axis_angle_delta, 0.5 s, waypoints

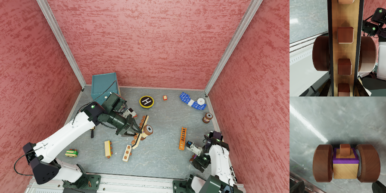R 134 -370 60, -2 0 -100, 74 -68 -2, 93. L 181 -2 301, -22 -79 -57, 20 -61 77, 31. Camera -78 -48 896, 63 3 -77, 6 -100 1

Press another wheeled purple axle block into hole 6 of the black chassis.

right position: 0.9 -0.2 -2.5; rotation: -0.26 -0.96 -0.06 1.3; gripper: 9.4
left position: 0.0 0.0 0.0; gripper: 0.0
